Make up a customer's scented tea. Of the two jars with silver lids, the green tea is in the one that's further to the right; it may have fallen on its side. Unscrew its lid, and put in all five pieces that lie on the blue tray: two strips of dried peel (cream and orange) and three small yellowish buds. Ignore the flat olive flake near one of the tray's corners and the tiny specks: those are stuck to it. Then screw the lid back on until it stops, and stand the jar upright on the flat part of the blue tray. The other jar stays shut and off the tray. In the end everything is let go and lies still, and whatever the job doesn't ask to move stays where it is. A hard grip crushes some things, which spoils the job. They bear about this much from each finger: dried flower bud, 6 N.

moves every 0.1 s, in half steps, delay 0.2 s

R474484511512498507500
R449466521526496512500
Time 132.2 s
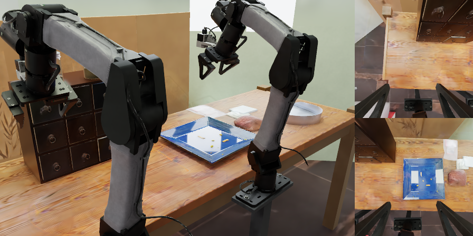C521 R529562513469587538575498566092 L422567420471589535574498567092

R402450510538494519500
R370438499546494522500
R350428486550496530500
R350416486552502537500
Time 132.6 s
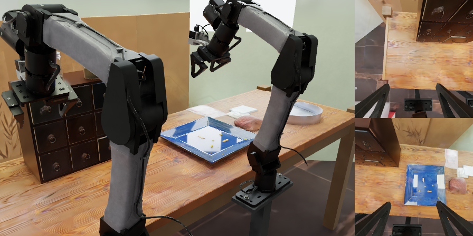C521 R511558510459579545566492574092 L422567420471589535574498567092

R352412493550508546500
R350408496547510551500
R347412499540510556500
R346414498536508558500
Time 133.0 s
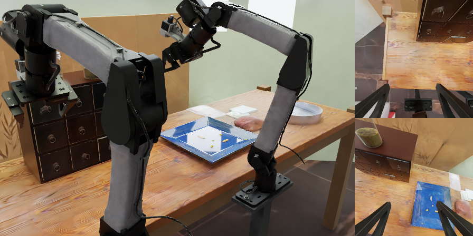C521 R490550503444562556562487577092 L422567420471589535574498567092

R349416493531506561500
R351412487527504566500
R357430484520502560500
R361448482513500553500
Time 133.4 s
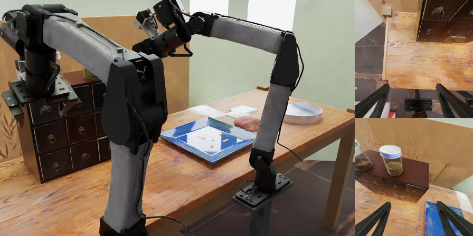C521 R465543499431539561562489578092 L422567420471589535574498567092

R376470498508500539500
R386478514505502529500
R421460525504504528500
R451446525503504525500
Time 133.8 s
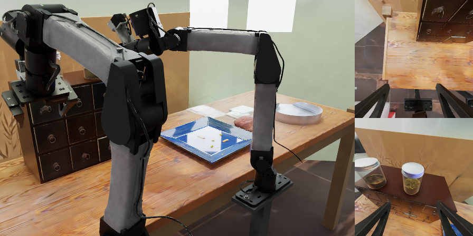C521 R444547496425529560560493579092 L422567420471589535574498567092

R479442517503504522500
R490444513503502522500
R493454512502502517500
R495464514502502514500
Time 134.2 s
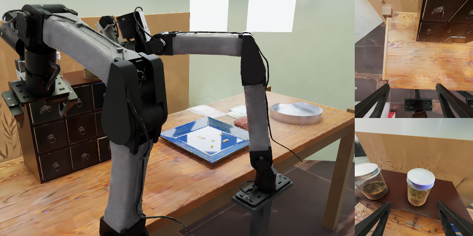C521 R438545497424524560561495579092 L422567420471589535574498567092

R496466512502502514500
R496466512502502514500
R494470508502502511500
R495478504501500508500
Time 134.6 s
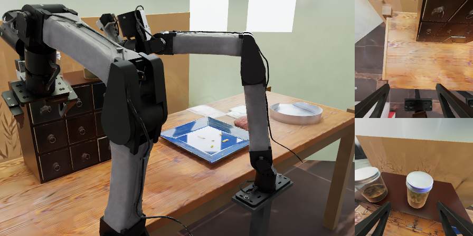C521 R438543499424522561561496579092 L422567420471589535574498567092

R496490502
hold
R499508502
R500508500
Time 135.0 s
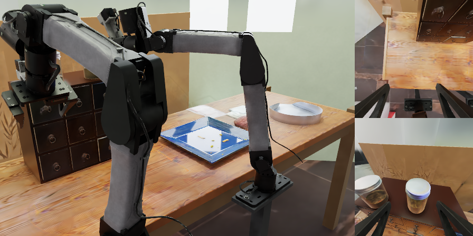C521 R437539499423518561562498579092 L422567420471589535574498567092

R500508500
R500506500
R500506500
R500506500
R500508500
R500506500
R500506500
R488504516
R476500532
R467494540
R469488537
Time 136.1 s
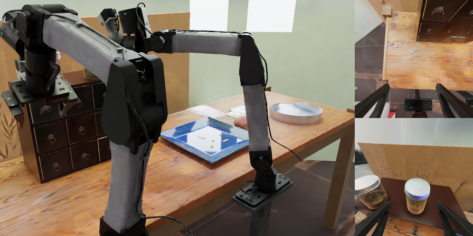C521 R436540502424519562563498578092 L422567420471589535574498567092

R476490522
R479494511
R480500507
R480504507499496494500
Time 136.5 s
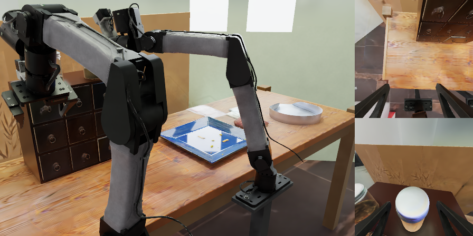C521 R431540508424517563564499577092 L422567420471589535574498567092

R488502503
R496498499
R501496496
R502494494
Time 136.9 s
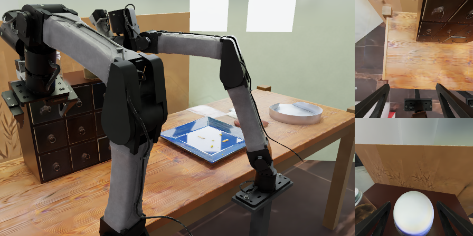C521 R428541510424518562563499577092 L422567420471589535574498567092

R501494496
R501494496
R501496496
hold
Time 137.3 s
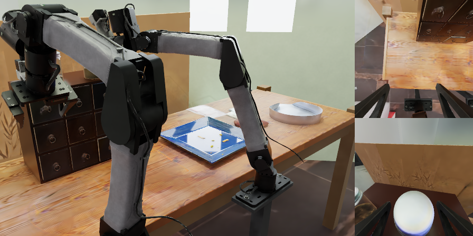C521 R428540509424519562563499578092 L422567420471589535574498567092

R500504497
hold
hold
hold
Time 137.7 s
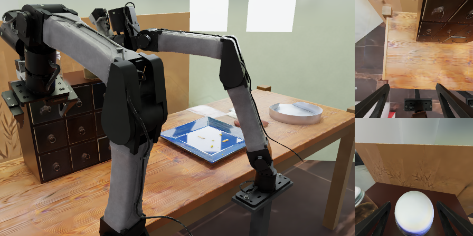C521 R428540509424520561562499578092 L422567420471589535574498567092

hold
R498498499502500501460
R500498500502500501460
R500498500502500501460
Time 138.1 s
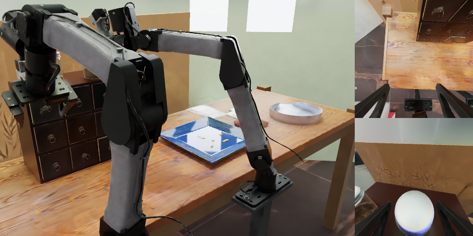C521 R428540509424520561562499578073 L422567420471589535574498567092

R500498500502500501460
R500498500502500501460
R500498500502500501460
R501490498
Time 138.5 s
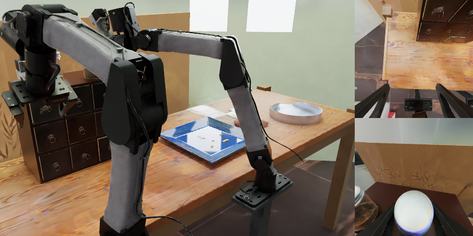C521 R428540509424520561562499578065 L422567420471589535574498567092

R505480496
R523454487 L477476537523506520500
R539430479 L453452575544512541500
R583432463 L483452608569530548500
R623442451 L523448628588546549500
R656426438503498522490 L567448639600564546500
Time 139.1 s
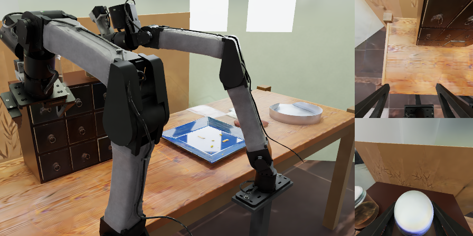C521 R430537508424521561562497578065 L418568426465582545577497564092

R664386439508498546490 L584440647609574545500
R637424456502488560490 L596434648610586546500
R605480467496476562490 L606430641609592548500
R574546476490464556490 L617436627605598547500
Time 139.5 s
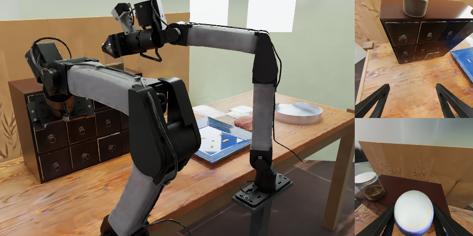C521 R454533500421515560560500580065 L431575444476551583593488534092

R555574481487456553490 L631450618602606548500
R548570474489450554490 L640504614583612533500
R552552462494444558490 L650558614565618520500
R551558456491444548490 L647586607544612508500
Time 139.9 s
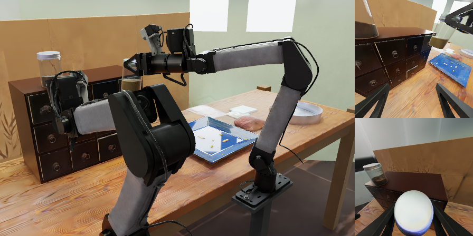C521 R465557500412510547548514587065 L443577462508517598599493493092

R548576454487444537490 L640598597528604499500
R534564453486452525490 L605554560524574501500
R519552459485460516490 L558474529533542510500
R507512465491472516490 L526430512538520516500
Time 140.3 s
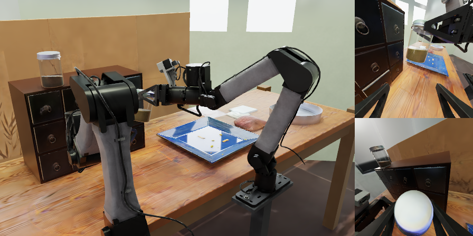C521 R474582498403506525526529592065 L464602479556509582582485445092

R504484475496482515490 L512446507526512512500
R505472481499490514490 L508472503514508505500
R506476489499494512490 L505478504509506504500
R506480492497496510490 L504480505508504503500
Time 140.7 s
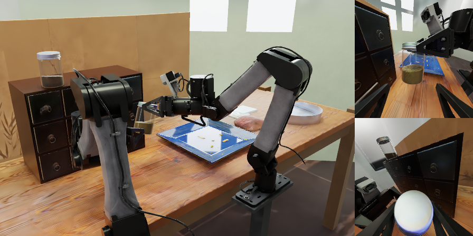C521 R473584495402504517518531593065 L465597480559503580580495441092

R506484495497498508490 L504482505506504502500
R506488495498498506490 L502486504506504502500
R505492496 L504492501
R504492498
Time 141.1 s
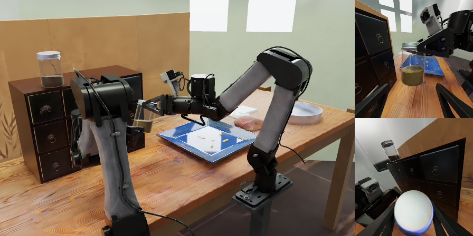C521 R474582495401502515515533593065 L465595480560501580580498440092

R503490500
R503492500
R501494498 L499504502
R501496498 L499504502
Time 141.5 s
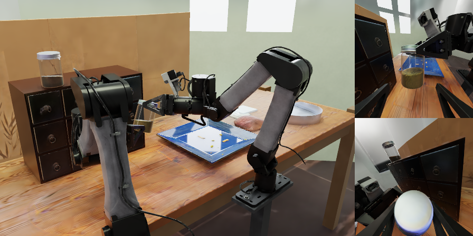C521 R474582494401501515515534593065 L466594480561500579579499439092

L499504502
hold
hold
R499504502
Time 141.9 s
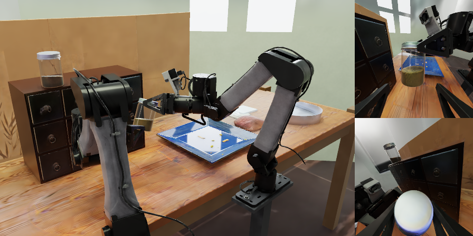C521 R474581494401500515514533593065 L466595480561501579579498439092

R499504502
R500504500
R499504502
R499504502
R500504500
L507502513
L515504527
R500504500 L523504535
R499504502 L519506537
L514504538498492499500
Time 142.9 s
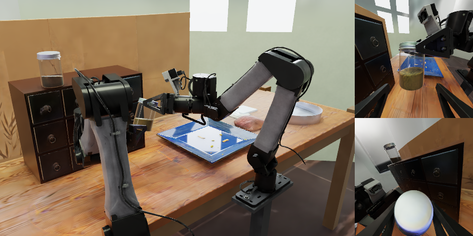C521 R474581494401500515514533593065 L469595483564500577577499436092

L511504538498490499500
L510506540497490498500
L510506540496490499500
L501508528494490498500
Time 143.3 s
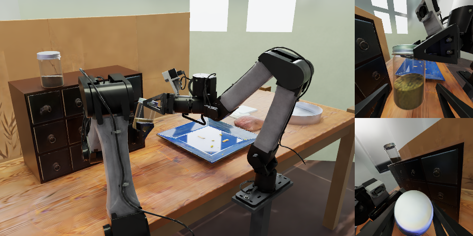C521 R474581494401500515514533593065 L474594488565500576576500435092

L494508518494490498500
L487512510494490498460
L487512507496492499460
L490510507496492499460
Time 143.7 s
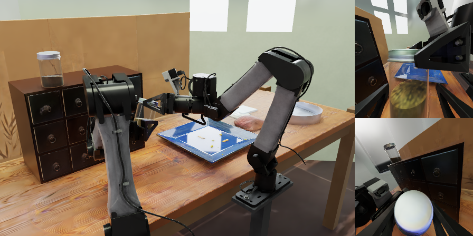C521 R474581494401500515514533593065 L475594491564500577577500436073

L496508502496496499460
L495508504496496499460
L496508502496496499460
L496508502
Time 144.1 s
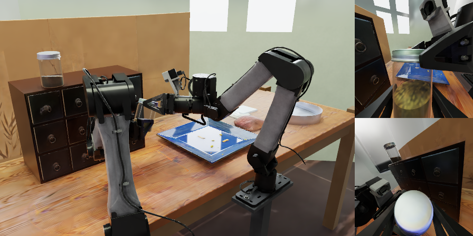C521 R474581494401500515514533593065 L475594491563500578578499437063

L496506502
L496506502
L494504501
L496504502
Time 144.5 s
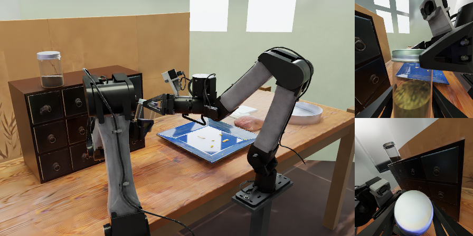C521 R474582494401501515514534593065 L475595491563500578578498437063

R501496498 L496504502
R501496498 L496502502
R500496497 L496502502
R501496498 L496502502
R500496500 L496502502
R500496500 L496502502
R501496498 L496502502
R500496500 L496502502
R500496500 L496500502
R500496500 L496500502
R500496500502500501520 L496500502
R500496500502500501520 L496500502
R500496497500500503517
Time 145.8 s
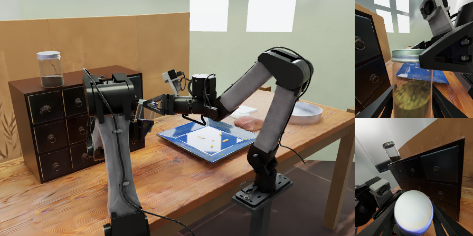C521 R474581494401501515515533593075 L474596492561502580580497439063

L509488492506508502490
L510488490506510502490
L513488490506510502490
R503492502 L513488490506510502490
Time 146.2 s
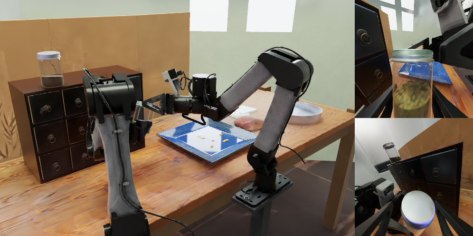C521 R474581495401500516515532593083 L473597493558503581581496442063

R505482506 L513488490506510502490
R513458515492502497500 L509488492506508502490
R521432521486502495500 L510488493506508502490
R529448522456506482500 L509502494506506502490
R530488513425508466500 L505516496504504501490
R532546504396512451500 L508556499
R534584501379518441500 L513594503501504498490
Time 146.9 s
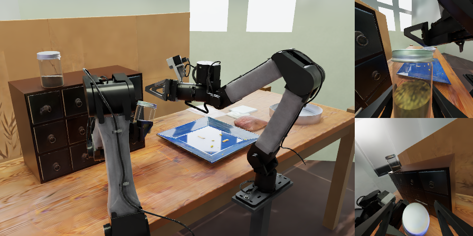C521 R478567499402503520520543588083 L474597492561501579579498439063

R541598499374524437500 L547614511498506499490
R548594496376532435500 L579604518500512500490
R554592496377540437500 L603570523506514502490
R556598495380544433500 L601548529509510502490
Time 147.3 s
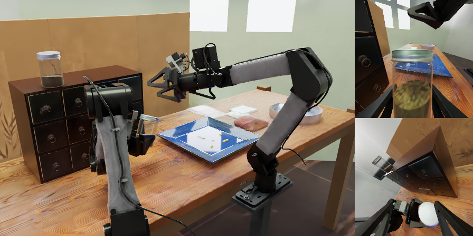C521 R481571500407531519536571561083 L480613492565504576576494435063

R562600492381550432505 L567526534512502501490
R567592488385554430505 L539512535512496501490
R569584482391558429500 L510502530509492502490
R573578480393560429500 L496500525507490500490
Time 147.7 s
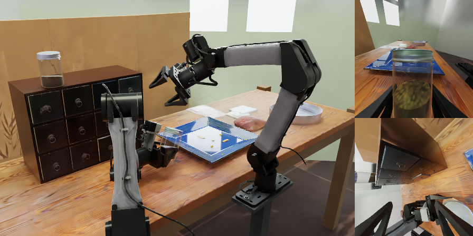C521 R485580502425565511565575507088 L498621493573503568568496427063

R577574475397562424500 L489502522504490501490
R581570473399564421500 L487504520503490500490
R583564467405564420500 L487504520503490500490
R586558463409564421500 L490504520503490500490
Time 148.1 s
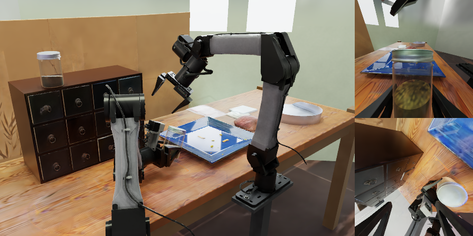C521 R489587505444583499578552465088 L498620493573502569569497427063

R580544458425552430500 L491504516502492501490
R574532456439542441500 L493502510
R564518456456528456500 L495500506
R554508458465518466500
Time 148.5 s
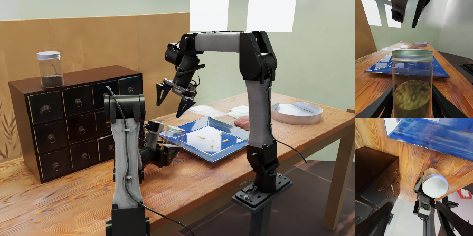C521 R493594505464592482574516435088 L496620495570501571571498430063

R547504465473512472500
R541504469477510475500 L501504498
R540508470478508476500 L501506498
R539508469477508477500 L501506498
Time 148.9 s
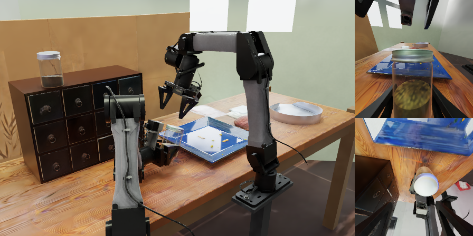C521 R495593504467592480572511432088 L496620496570501572572498430063

R537506471479506479500 L501504498
R535504471483504482500
R529500472485502486500
R524500475488500489500
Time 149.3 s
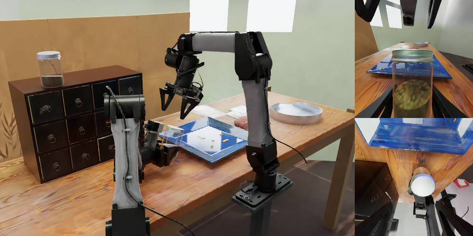C521 R497594503471593476570504429088 L496621496570501572572499430063

R517500481490500493500
R510500487494500495500
R505500494
hold
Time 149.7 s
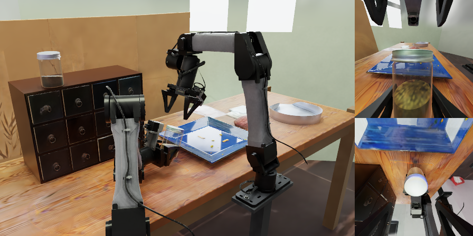C521 R499595501475593472570498429088 L496621496570501572572499430063

hold
hold
hold
hold
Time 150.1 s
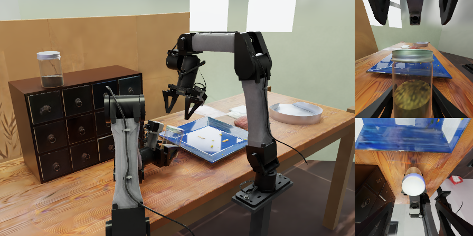C521 R500594500476593471570496429088 L496621496570502572572498430063

R497520500
R497540500499500504500
R496554499
R491556498501498506500
R482540501504498511500
R480532500506498512500
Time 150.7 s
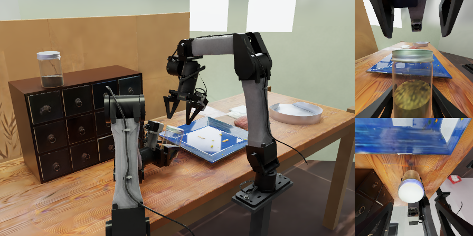C521 R501601499478592469569493428088 L496621496570502572572498430063

R478528496506498509500
R478524493506498509500
R481514495506498509500
R483508492504498508500
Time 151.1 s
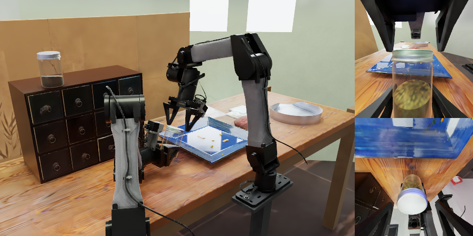C521 R500606500477593470569494428088 L496621496570502572572498430063

R486502495504498508500
R489502492502498507500
R490502490502498507500
R490502490501498506500
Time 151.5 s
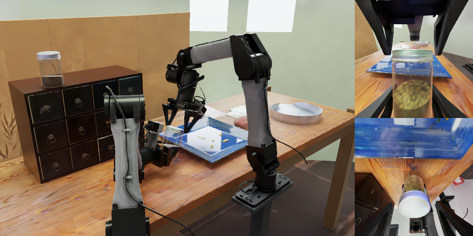C521 R499607500476593471569495428088 L496621496570502572572498430063

R490498493502498507500
R491492496502500507500
R494490498501500506500
R497492498
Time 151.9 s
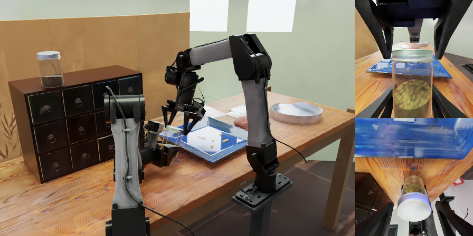C521 R499608499475593471570496429088 L496621496570502572572498430063

R498494499
R498498499
hold
hold
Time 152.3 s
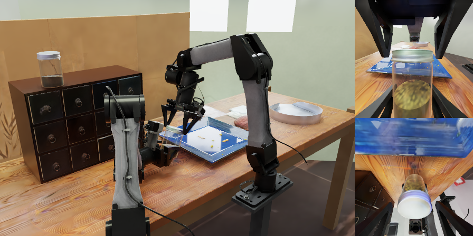C521 R498607499474592471570497428088 L496621496570502572572498430063

hold
R500498500502500501460
R500498500502500501460
R500498500500500500460
R500498500500500500460
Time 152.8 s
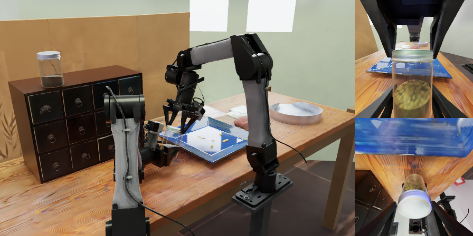C521 R498607499474592471570497428064 L496621496569502572572498431063

R500498500500500500460
R500498500502500501460
R500498500510470510490
R500498500518440519490
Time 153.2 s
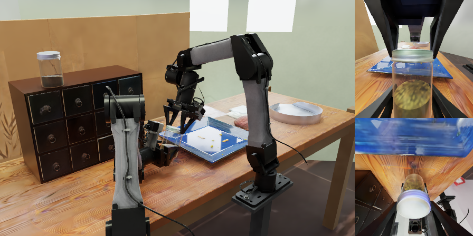C521 R498607499474592471570497428064 L496621496569502572572498431063

R500498500531400531490
R500500500540368540490
R500500500548348546490
R502500501549338548490
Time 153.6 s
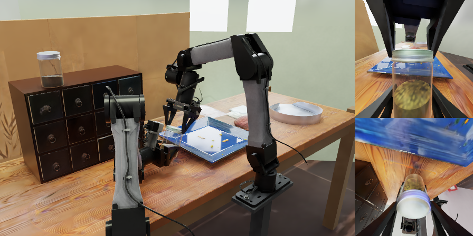C521 R498607499473592471588511455064 L496621496569501572572499431063

R502500501549340548490
R502500501549342548490
R503498502541366539490
R505494504534390531490
